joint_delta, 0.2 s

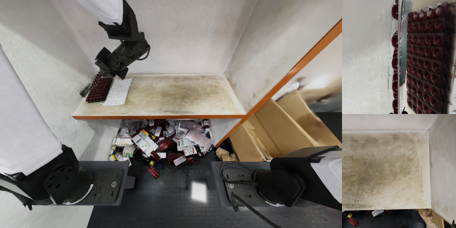R joints 16 78 100 -84 9 14, 280 -175 690, 50 -1 -87, 0 -100 1, 92. L joints -14 117 77 -58 -58 -18, 371 286 462, 15 85 -51, 7 -53 -85, 4. Camera 1 1 688, 58 1 -81, 0 -100 -1

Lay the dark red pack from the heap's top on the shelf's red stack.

R513506486491516481460 L504510504496506492496
